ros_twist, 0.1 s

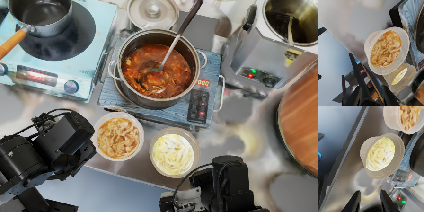R 152 -152 174, 40 23 -89, 76 45 46, 32. L 160 125 166, 36 -24 -90, 75 -51 43, 33. Camera 11 6 872, 41 -4 -91, 21 -97 13

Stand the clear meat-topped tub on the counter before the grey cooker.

right_twist: {linear: {x: 0.000, y: 0.000, z: 0.000}, angular: {x: 0.00, y: 0.00, z: 0.00}}
right_gripper: {position: 0.033}
left_twist: {linear: {x: 0.003, y: 0.006, z: -0.002}, angular: {x: 0.00, y: 0.00, z: 0.00}}
left_gripper: {position: 0.033}
